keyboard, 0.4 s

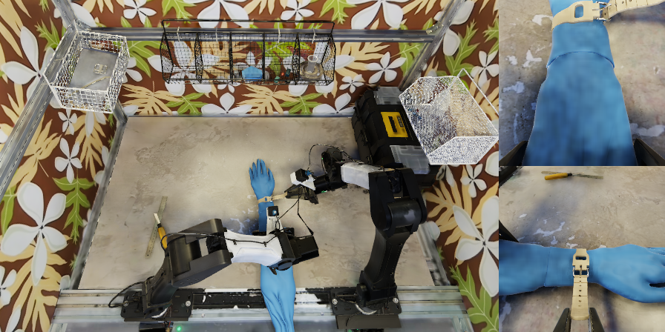R 144 871 449, -89 44 -9, -10 0 99, 13. L 81 912 329, -8 73 68, 99 2 11, 83. Camera 943, 1 84 54, 100 -1 0

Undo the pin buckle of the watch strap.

R> d3 f11 k1 j8 x4 L> x40
